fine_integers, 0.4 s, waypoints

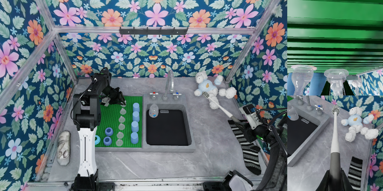R 229 -354 243, 75 22 -63, 43 -88 21, 19. L 468 195 74, 2 -56 -83, 100 4 0, 18. Camera -116 86 856, 63 -2 -77, -1 -100 1
22885,-35449,24258,-27157,-7776,-13531,1873,46768,19494,7362,18470,19156,-5661,1833

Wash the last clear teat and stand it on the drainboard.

22877,-35436,24254,-27148,-7774,-13529,0,46898,19398,7618,18475,19052,-5590,922
